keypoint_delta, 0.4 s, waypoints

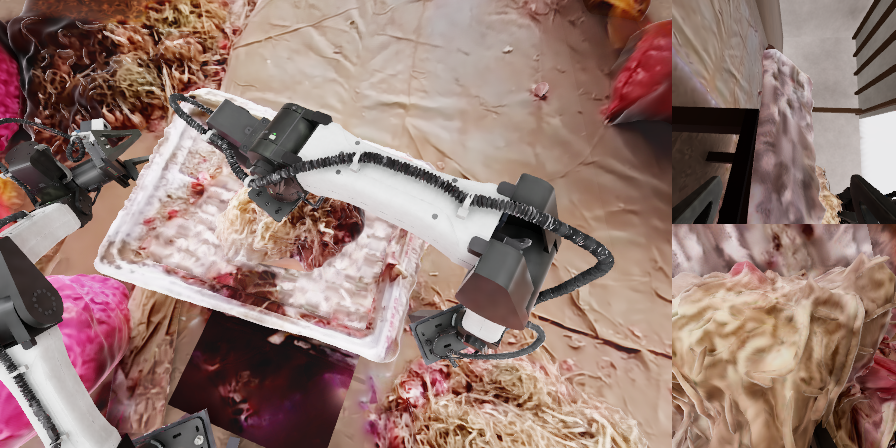R -70 550 194, -13 98 12, 63 -1 77, 24. L -383 644 335, 80 8 59, 6 -100 5, 93. Camera 1015, 4 97 25, 100 -4 0

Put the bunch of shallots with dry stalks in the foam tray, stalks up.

R495517495502497523472499487 L500500500500496500500505500
